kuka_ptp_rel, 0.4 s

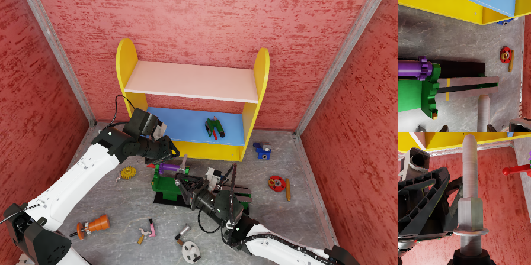R joints 50 75 36 39 -1 97, 267 22 275, 62 78 -1, -10 7 -99, 27. L joints -28 96 100 -56 20 -43, 353 53 287, 35 -57 -74, 3 -79 61, 30. Camera -60 -33 882, 66 0 -75, 4 -100 3

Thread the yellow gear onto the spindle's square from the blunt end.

R: PTP_REL {A1 0.14, A2 -0.06, A3 -0.21, A4 0.27, A5 0.88, A6 -0.04}
R: GRIP(0.0)
L: PTP_REL {A1 3.96, A2 3.40, A3 4.23, A4 -4.70, A5 -6.56, A6 -1.63}
L: GRIP(47.8)
